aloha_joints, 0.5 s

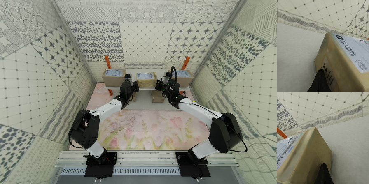R joints 25 94 67 17 4 26, 485 -97 281, 92 35 -20, 24 -88 -41, 0. L joints -27 98 67 23 -7 -24, 488 76 267, 92 -35 -17, -26 -88 40, 0. Camera -36 57 783, 63 0 -77, 0 -100 0
[-0.479, 1.713, 1.166, 0.395, -0.119, -0.418, 0.00, 0.434, 1.643, 1.173, 0.294, 0.066, 0.446, 0.00]

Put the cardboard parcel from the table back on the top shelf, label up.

[-0.446, 1.706, 1.143, 0.423, -0.079, -0.397, 0.00, 0.400, 1.643, 1.148, 0.291, 0.019, 0.428, 0.00]
